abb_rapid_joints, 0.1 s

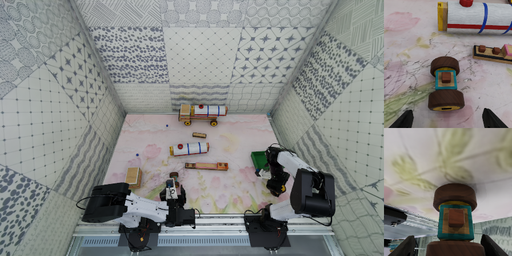R joints -12 86 48 -71 24 -54, 146 -403 63, -37 -35 -86, 73 -68 -3, 70. L joints -88 79 26 -39 -63 -96, 153 148 65, 87 4 -49, 8 -99 7, 75. Camera -112 59 894, 63 -1 -78, -1 -100 0
T_ROB_R: MoveAbsJ [-11.5,85.8,47.9,-70.6,24.1,-54.2], vmax, fine, tool0;
T_ROB_R: g_MoveTo 70.5;
T_ROB_L: MoveAbsJ [-87.7,79.1,26.0,-38.6,-63.2,-95.5], vmax, fine, tool0;
T_ROB_L: g_MoveTo 75.1;

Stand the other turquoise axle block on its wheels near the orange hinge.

T_ROB_R: MoveAbsJ [-11.6,85.6,47.8,-68.9,25.0,-54.6], vmax, fine, tool0;
T_ROB_R: g_MoveTo 69.6;
T_ROB_L: g_MoveTo 76.2;
